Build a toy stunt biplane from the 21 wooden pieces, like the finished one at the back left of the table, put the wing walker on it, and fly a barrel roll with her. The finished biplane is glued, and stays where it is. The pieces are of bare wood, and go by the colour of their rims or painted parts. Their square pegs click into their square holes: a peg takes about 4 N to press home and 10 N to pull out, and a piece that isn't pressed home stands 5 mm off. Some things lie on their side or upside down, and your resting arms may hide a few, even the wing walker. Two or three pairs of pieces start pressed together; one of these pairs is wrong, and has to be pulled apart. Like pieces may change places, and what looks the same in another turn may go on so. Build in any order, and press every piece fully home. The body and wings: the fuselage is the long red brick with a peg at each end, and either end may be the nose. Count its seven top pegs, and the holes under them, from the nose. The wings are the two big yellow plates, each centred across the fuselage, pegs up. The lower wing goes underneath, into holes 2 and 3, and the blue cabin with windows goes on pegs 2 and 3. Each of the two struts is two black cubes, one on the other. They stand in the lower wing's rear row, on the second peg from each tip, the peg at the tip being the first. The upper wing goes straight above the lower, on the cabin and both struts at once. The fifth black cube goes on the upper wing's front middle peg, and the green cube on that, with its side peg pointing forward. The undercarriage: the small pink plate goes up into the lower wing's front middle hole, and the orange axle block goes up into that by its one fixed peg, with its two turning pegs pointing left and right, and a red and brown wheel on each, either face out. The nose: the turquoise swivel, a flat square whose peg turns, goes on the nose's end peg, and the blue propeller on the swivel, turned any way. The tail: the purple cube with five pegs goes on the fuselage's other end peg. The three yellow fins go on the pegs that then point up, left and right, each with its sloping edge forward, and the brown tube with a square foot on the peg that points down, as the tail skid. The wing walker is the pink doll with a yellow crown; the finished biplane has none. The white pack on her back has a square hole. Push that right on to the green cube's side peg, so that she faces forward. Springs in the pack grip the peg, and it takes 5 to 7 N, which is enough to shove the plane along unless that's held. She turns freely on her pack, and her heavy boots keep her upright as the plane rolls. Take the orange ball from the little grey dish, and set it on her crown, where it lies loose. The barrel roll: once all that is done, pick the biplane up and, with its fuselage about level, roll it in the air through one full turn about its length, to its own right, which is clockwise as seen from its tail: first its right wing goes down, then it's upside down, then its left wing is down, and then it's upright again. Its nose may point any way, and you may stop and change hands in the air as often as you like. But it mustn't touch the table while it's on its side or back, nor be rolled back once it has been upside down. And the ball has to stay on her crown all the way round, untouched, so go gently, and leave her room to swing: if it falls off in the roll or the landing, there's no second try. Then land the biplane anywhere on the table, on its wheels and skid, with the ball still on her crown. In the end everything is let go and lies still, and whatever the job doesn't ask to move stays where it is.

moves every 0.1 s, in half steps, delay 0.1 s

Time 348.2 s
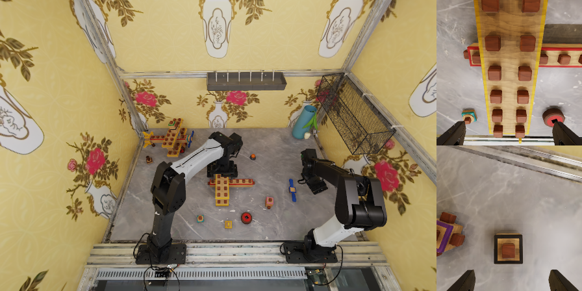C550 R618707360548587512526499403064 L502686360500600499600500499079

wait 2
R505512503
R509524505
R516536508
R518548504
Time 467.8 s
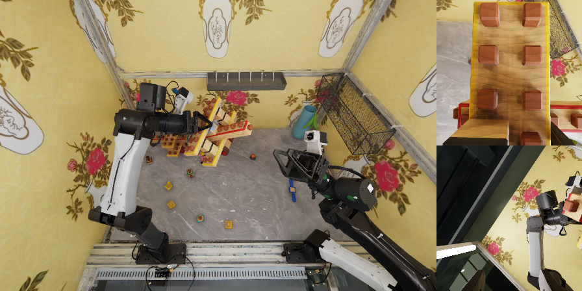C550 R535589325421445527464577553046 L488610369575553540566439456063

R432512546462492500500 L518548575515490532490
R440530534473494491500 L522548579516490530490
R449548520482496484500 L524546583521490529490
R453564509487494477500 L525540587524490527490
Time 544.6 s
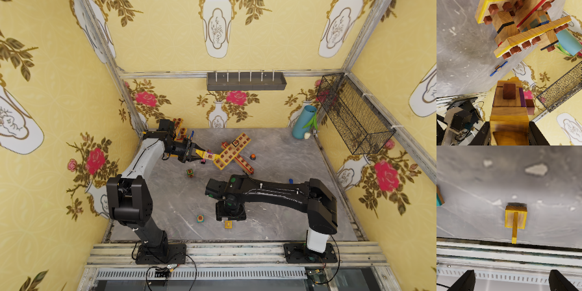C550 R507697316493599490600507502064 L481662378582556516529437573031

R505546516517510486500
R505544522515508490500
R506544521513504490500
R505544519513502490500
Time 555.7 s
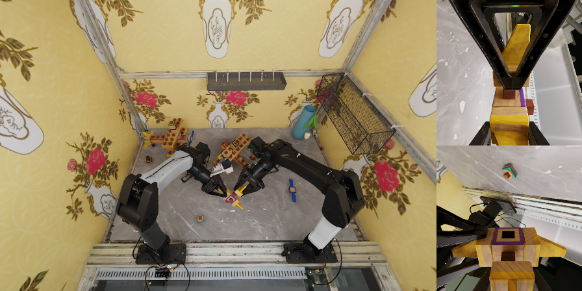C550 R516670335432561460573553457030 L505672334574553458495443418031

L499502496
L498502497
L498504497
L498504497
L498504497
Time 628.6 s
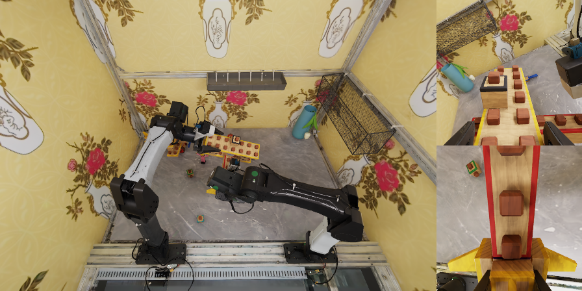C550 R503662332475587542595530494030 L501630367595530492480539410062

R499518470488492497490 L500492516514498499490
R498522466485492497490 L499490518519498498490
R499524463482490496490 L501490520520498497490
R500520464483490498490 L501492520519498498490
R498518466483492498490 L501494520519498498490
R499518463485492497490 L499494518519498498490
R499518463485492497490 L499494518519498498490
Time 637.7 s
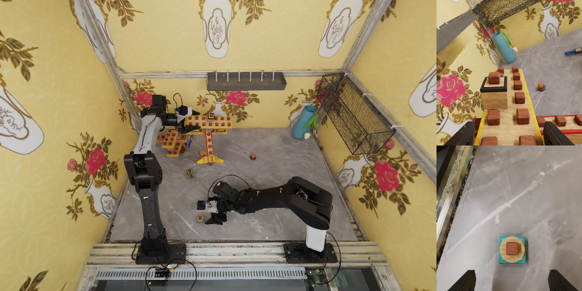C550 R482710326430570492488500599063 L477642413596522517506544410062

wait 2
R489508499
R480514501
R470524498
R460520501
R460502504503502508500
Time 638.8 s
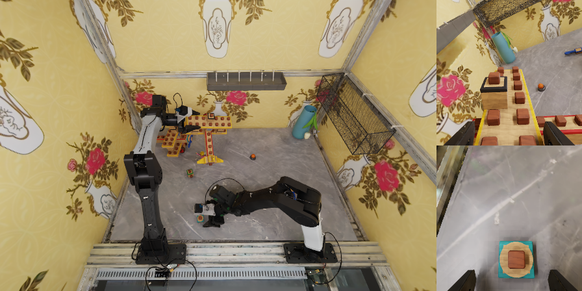C550 R478718325432572490488502599063 L477642413596522517506544410062

R465498504505502506500
R465498504505502506500
R468494505505502506500
R479494506504504505500
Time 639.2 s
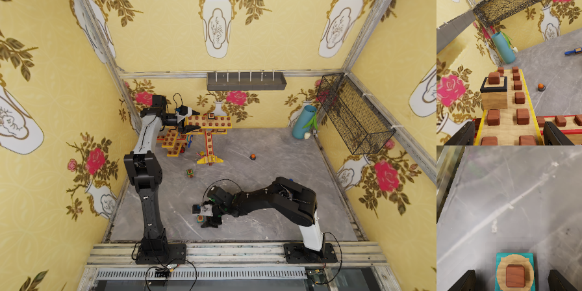C550 R476719325431571490487502599063 L477642413596522517506544410062

R489494506
R491494507504504502486
R491494507504502502486
R489494506504502502460
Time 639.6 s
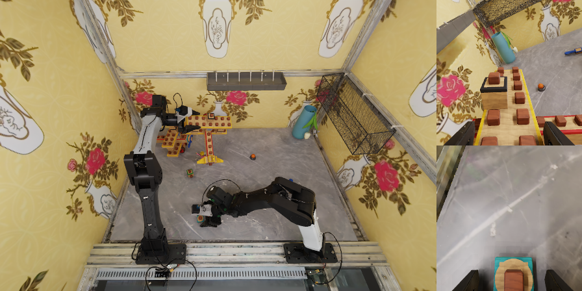C550 R475719325431571490488501599050 L477642413596522517506544410062

R489494506502502503460
R489494506502502503466
R489494506502502503470
R489494506502502503470
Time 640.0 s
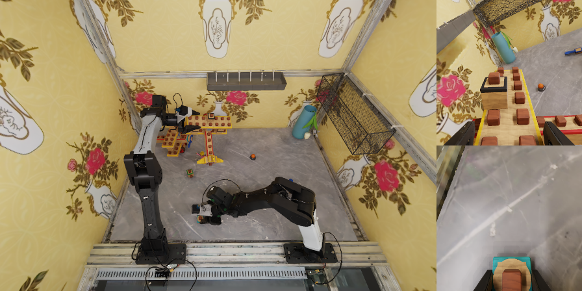C550 R475719325431571491488501599030 L477642413596522517506544410062

R489494506502502503470
R491494505
R491494502
R494496499
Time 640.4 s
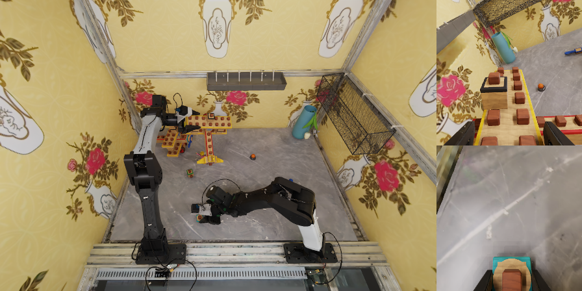C550 R474718326430571492489500599030 L477642413596522517506544410062

hold
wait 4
R500480500
R497460500 L500498500
R497432500
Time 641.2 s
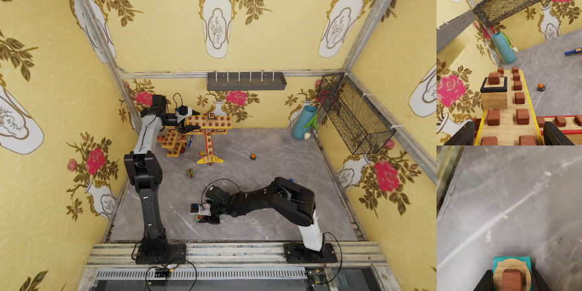C550 R474718326430571492489500599030 L477642413596522517506544411062

R499406498
R502416499
R508410504498502501490 L500504500
R519416505493506498490
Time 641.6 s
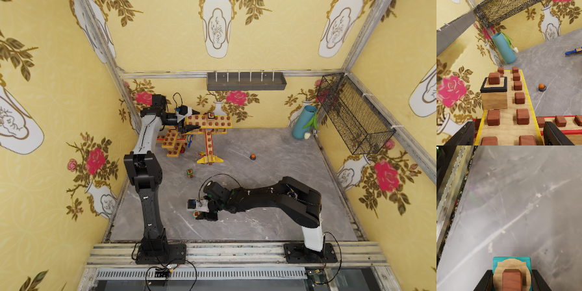C550 R471708327428569493489499599030 L477642413596522517506545411062

R526414507491508495490
R534408524483514495490
R545410541478522495490
R551432542475522494490
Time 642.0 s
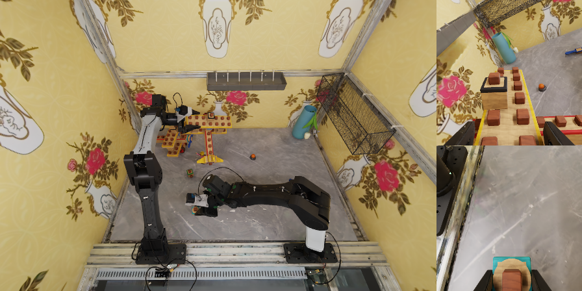C550 R472696329429570493493502600030 L477642413596522517506545411062

R559444540470524491490
R563446534465524492490
R550450522471518495490
R555442525470522498490
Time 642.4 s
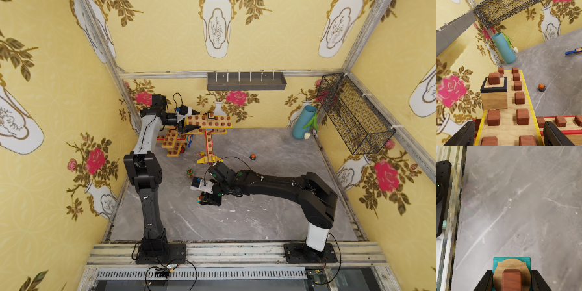C550 R480689339431572495510516598030 L477642413596522517506545411062

R560436524466524499490
R550444514472518500490
R556440522470522501490
R562440520467524500490
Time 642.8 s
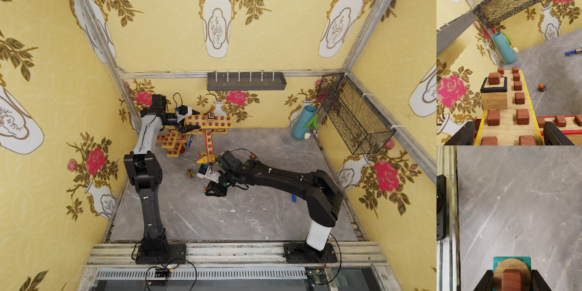C550 R485684345431572495521526594030 L477642413596522517506545411062

R571436523462530500490
R578430528460534501490
R579428522461534503490
R577430513460532504490
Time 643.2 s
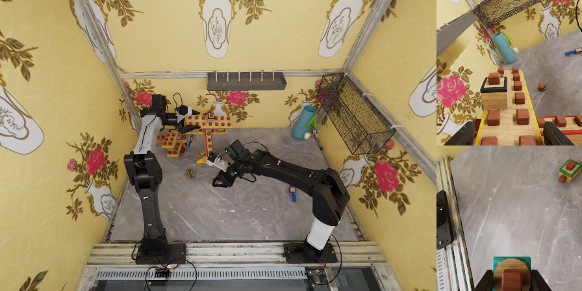C550 R494678352431572496536539584030 L477642413596522517506545411062

R577434508457532503490
R577434503457532503490
R577434500457532503490 L512506480499500508490
R577434495458532505490 L525508457498500517490
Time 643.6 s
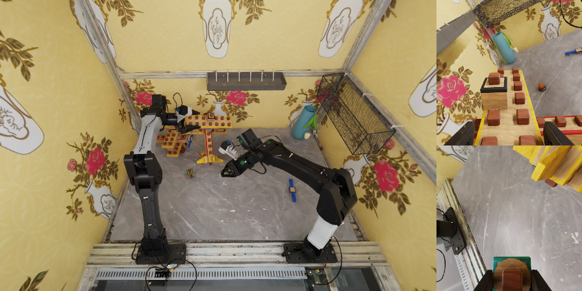C550 R505671358430571497551553567030 L477642413596522517506545411062

R577434490457532506490 L533512438499500524490
R577436488458532508490 L533508428501498530490
R574436485458532508490 L524510427503496533490
R572438481456532509490 L514518433503496533490
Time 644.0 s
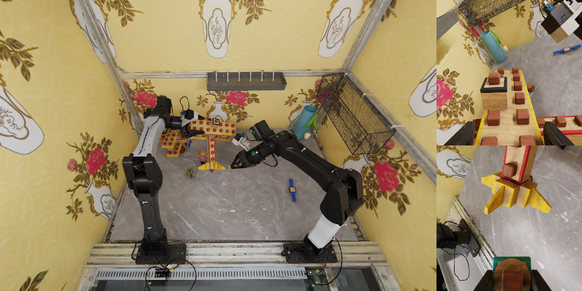C550 R516664362428570498561564546030 L483642402594530514499543410062

R570438475456532509490 L506530437503496536490
R567440472456532509490 L503542442500496536490
R566442468456532509490 L500548439499496537490
R564442468456532509490 L499548437499498537490
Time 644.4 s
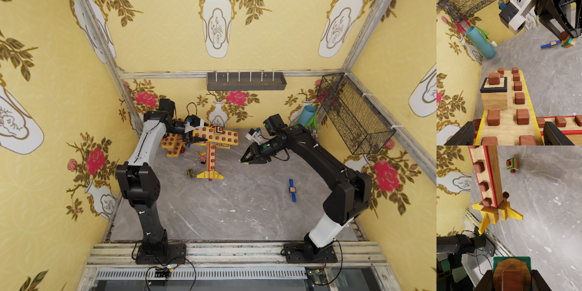C550 R526658364427568499566572521030 L487642390590541513493544411062

R562446466456532509490 L496546437501500537490
R560450463456532509490 L494544438503500536490
R556460461453532509490 L492546438502502534490
R552466459452530507490 L489548437502502534490
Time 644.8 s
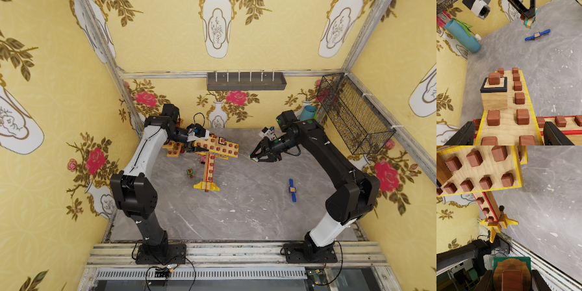C550 R535653364425567500566575495030 L489644378585552510484543411062

R539494459450524498490 L487550439500504536490
R529522459448518492490 L484554438500504536490
R514554456448508485490 L483554440500504536490
R505578455448502480490 L481554441499504534490
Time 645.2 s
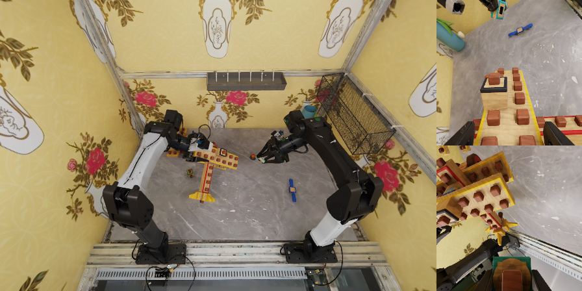C550 R541654362427568495566569470030 L489647364579561506474542413062

R505566458460500481490 L480548462500502528490
R495546445472498487490 L480548462500504528490
R484524438484500492490 L481550456501504530490
R488510446489500496490 L484552444500508533490
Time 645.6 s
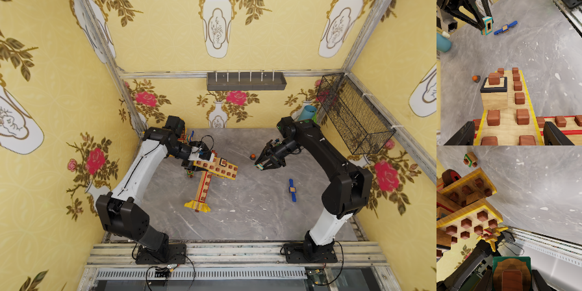C550 R540663359431571485570560462030 L489649356575566503468541414062

R494492464 L484550434498510532490
R505484481 L486544434495510529490
R508488484 L489544437494510528490
R509488483 L499532444493512523490
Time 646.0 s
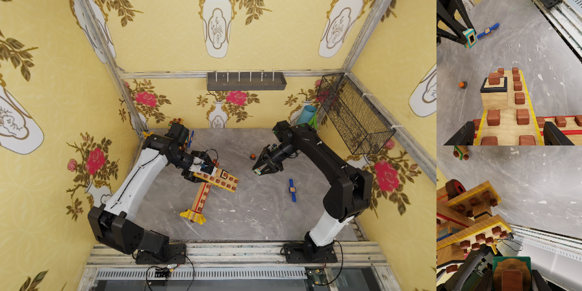C550 R537664356432572483571558460030 L490651344571570497459539418062

R511490481 L509520450492512519490
R508490481 L521506463489512511490
R508494484 L529496472487510506490
R506500488 L536482481483508501490
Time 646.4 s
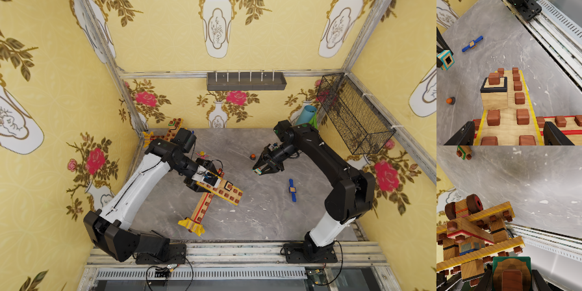C550 R538662354432572485571559461030 L495649332569571487449535422062

R504506492 L546476487481508495490
R502506496 L553476489475508494490
L551480488473508495490
L551480488472508497490
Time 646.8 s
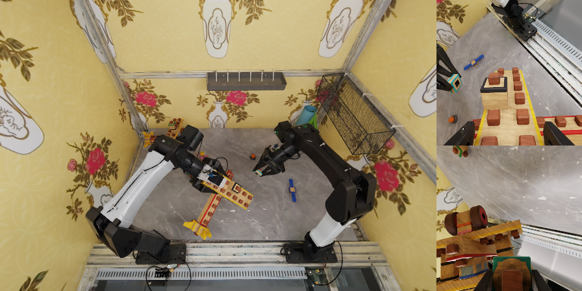C550 R538663353432572483571558460030 L501643329572566479446535424062

L550482486471510495490
L550492499470510498490
L549504510472510500490
L529532536479504509490
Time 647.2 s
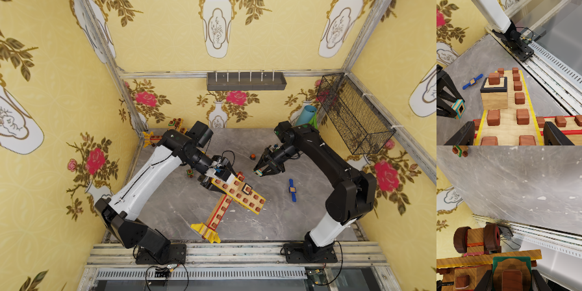C550 R538663353432572483571558460030 L510637326574558467442531425062

L507554553486498514490
L505566555494498515490
L512566554500502516490
L514554540500502513490
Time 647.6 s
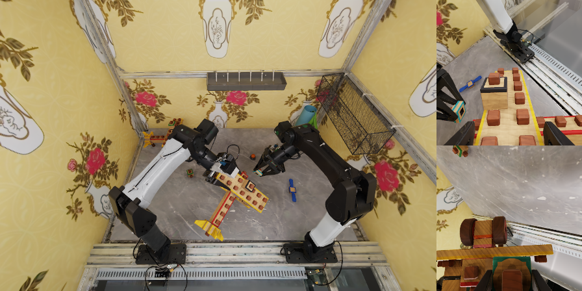C550 R538663353432572483571558460030 L512640331573558464441528424062

L524546527499504511490
L527534515499504508490
L529530508497504510490
L531528506497504510490
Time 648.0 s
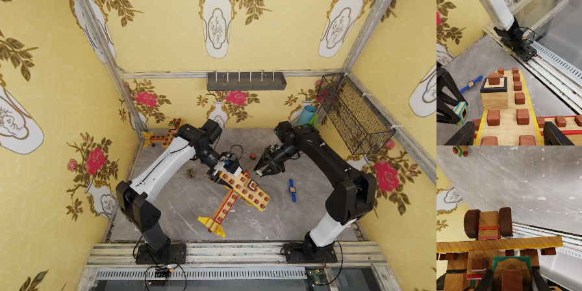C550 R538663353432572483571558460030 L516643332572558462438530427062

L527528509495500509490
L524528511495500509490
L520526512495498509490
L520526509493498511490
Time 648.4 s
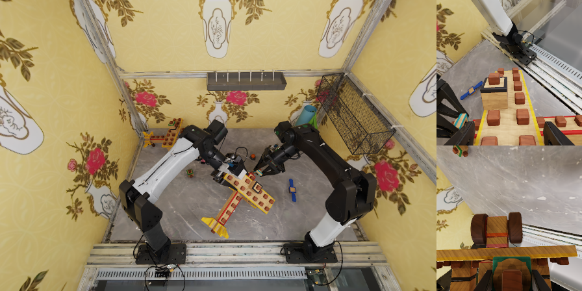C550 R538663353432572483571558460030 L519642331572558461437530429062

L520526509493498511490
L521526507492500509490
L517528512495498509490
L512528516495498509490
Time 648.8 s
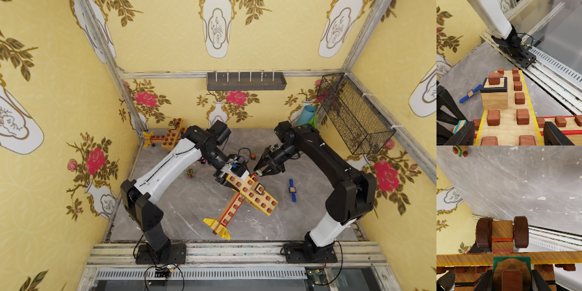C550 R538663353432572483571558460030 L521642329571557460436530430062

L509528518495496509490
L508528517495496509490
L508528517495496509490
L508528517495498509490
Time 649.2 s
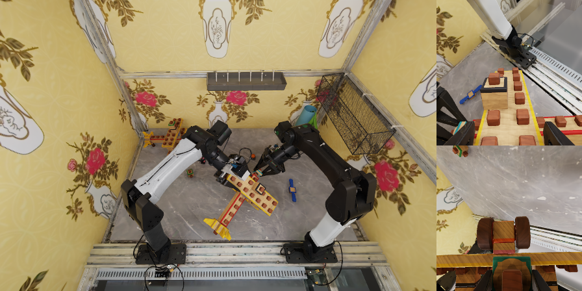C550 R538663353432572483571558460030 L521642330571557460436530429062

L507528515495498509490
L503520510496498508490
L498508504
L496500501
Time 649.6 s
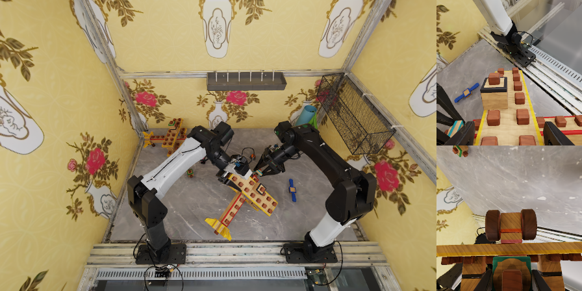C550 R538663353432572483571558460030 L523646331570558458435526428062

L496500501
L494500499
L494502499
L496500498
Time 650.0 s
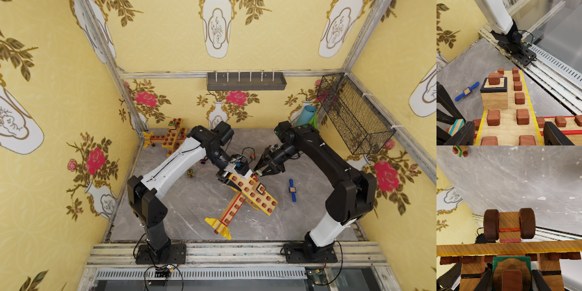C550 R538663353432572483571558460030 L522646332569559459435525428062

hold
hold
hold
hold
